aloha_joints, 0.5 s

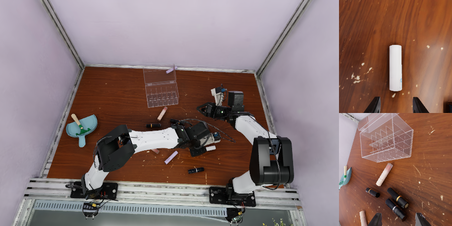R joints 5 89 51 -6 -45 19, 377 -168 125, 46 72 -52, 26 -66 -70, 37. L joints -65 122 89 -26 6 9, 205 -176 54, 13 -51 -85, -97 -24 0, 38. Camera -107 -17 898, 51 0 -86, 4 -100 2
[-1.136, 2.122, 1.551, -0.453, 0.104, 0.162, 0.42, 0.083, 1.560, 0.882, -0.107, -0.785, 0.332, 0.41]

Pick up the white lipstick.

[-1.138, 2.130, 1.552, -0.432, 0.097, 0.147, 0.41, 0.083, 1.560, 0.882, -0.107, -0.785, 0.332, 0.41]
